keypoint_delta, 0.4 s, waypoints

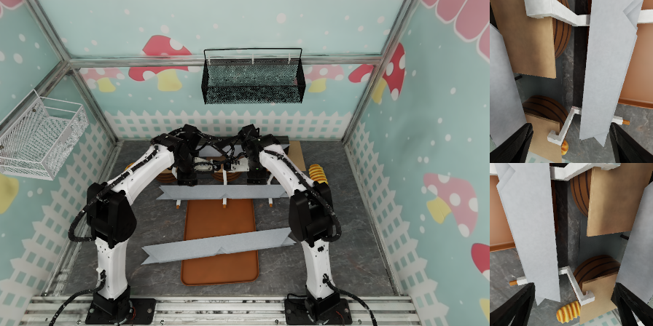R 41 756 569, -2 94 35, -3 -35 94, 86. L -199 755 561, 0 94 33, 1 33 -94, 86. Camera 894, 0 78 63, 100 0 0

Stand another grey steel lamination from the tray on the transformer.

R507506501509486425510542446 L494506503497486431496538451
